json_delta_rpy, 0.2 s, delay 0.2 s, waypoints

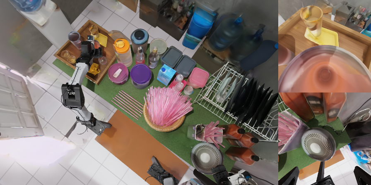R 225 -480 313, 40 -19 -90, -46 -89 -2, 95. L 434 584 131, 61 38 -70, 53 -85 0, 79. Camera 156 2 1264, 17 12 -98, 58 -81 0

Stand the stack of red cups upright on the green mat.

{"right": {"position": {"x": -0.3, "y": -0.3, "z": 0.1}, "rotation": {"roll": 0.1, "pitch": 0.0, "yaw": -0.2}}, "left": {"position": {"x": 4.3, "y": 3.5, "z": 68.9}, "rotation": {"roll": 0.5, "pitch": -0.9, "yaw": -0.3}, "grip": 0.78}}
